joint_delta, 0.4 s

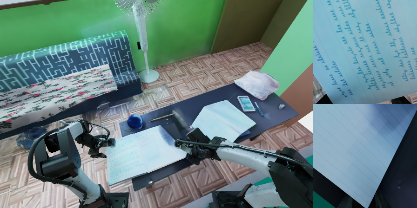R joints 39 88 42 -25 -7 -24, 220 -100 15, 17 30 -94, 90 -43 2, 30. L joints 23 105 59 -56 21 116, 262 353 7, -3 -40 -92, -100 2 3, 72. Camera -40 50 802, 62 2 -79, -1 -100 -3

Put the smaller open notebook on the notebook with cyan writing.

R495469489464489492526 L511493533457525505520
